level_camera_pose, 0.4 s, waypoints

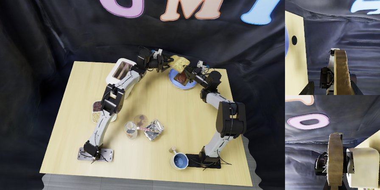R 258 758 578, -73 -3 68, -4 100 0, 10. L 185 770 622, 99 3 12, 3 -100 3, 50. Camera 1002, 1 89 46, 100 -1 0
R565690395427497568496600500010 L546692405599503512503400503050

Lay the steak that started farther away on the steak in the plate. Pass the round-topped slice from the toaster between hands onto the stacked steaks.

R572692391427499568498600499008 L530691400599505511505400500050
